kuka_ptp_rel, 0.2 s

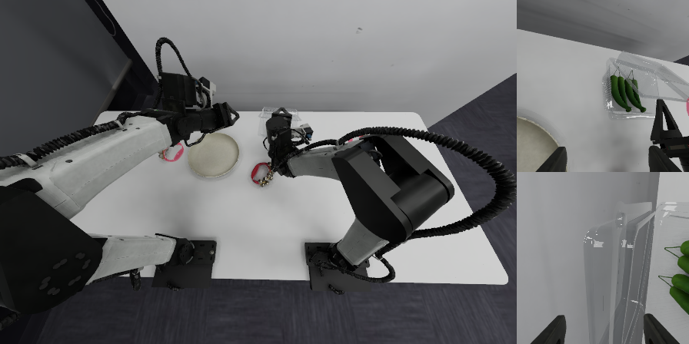R joints 33 113 53 45 40 99, 473 -75 137, 97 -14 -20, -20 1 -98, 60. L joints -10 92 63 -12 22 -25, 429 112 178, 63 -49 -61, -13 -83 54, 60. Camera 60 2 568, 39 2 -92, 2 -100 -1

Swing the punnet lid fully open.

R: PTP_REL {A1 0.36, A2 -0.65, A3 -0.70, A4 2.53, A5 0.65, A6 -1.56}
R: GRIP(53.3)
L: PTP_REL {A1 0.00, A2 0.00, A3 0.00, A4 0.00, A5 0.06, A6 0.00}
L: GRIP(59.8)
